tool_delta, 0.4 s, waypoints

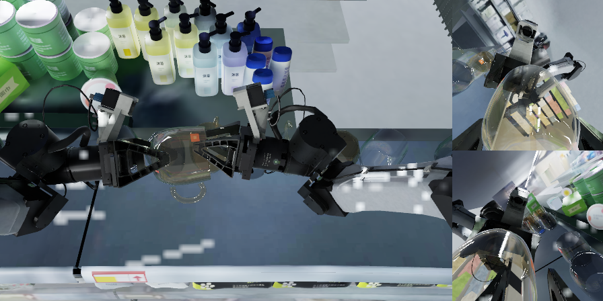R -32 502 299, -99 -8 13, 5 60 80, 44. L -86 486 263, 100 -5 8, 0 -84 -54, 91. Camera 709, 2 87 49, 100 -2 0

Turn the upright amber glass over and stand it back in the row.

R498502514498502499494 L502502500500500501478
